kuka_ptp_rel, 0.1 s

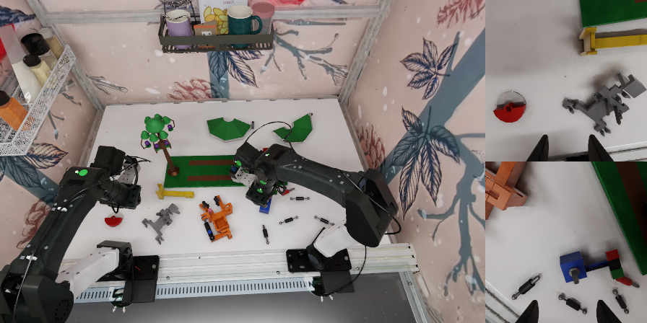R joints 46 82 60 -62 3 -12, 185 -126 115, 10 4 -99, 84 -54 6, 50. L joints -8 54 47 -68 1 2, 176 275 141, 25 -5 -97, -17 -98 0, 35. Camera -193 -48 893, 55 -3 -83, -4 -100 0

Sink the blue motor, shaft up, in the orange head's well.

R: PTP_REL {A1 -1.58, A2 0.26, A3 -1.79, A4 1.68, A5 -0.22, A6 -2.30}
R: GRIP(54.6)
L: GRIP(35.3)
